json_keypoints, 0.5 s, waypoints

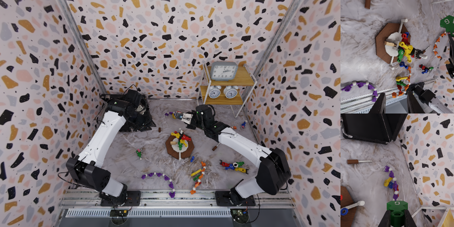R 385 -36 233, 70 51 -49, 68 -29 67, 15. L 284 141 269, 18 -52 -83, 24 -80 55, 28. Camera -129 62 879, 64 -2 -77, 0 -100 2
{"right": {"points": [300.1, -97.2, 292.1, 372.8, -30.9, 221.2, 396.4, -41.1, 244.4]}, "left": {"points": [261.9, 203.9, 369.6, 289.6, 122.1, 282.8, 278.2, 160.8, 256.2]}}

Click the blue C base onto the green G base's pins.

{"right": {"points": [261.8, -253.2, 291.9, 327.8, -178.4, 224.4, 342.8, -183.1, 236.8]}, "left": {"points": [242.4, 48.9, 294.5, 257.0, -3.2, 184.8, 271.6, 41.5, 175.9]}}
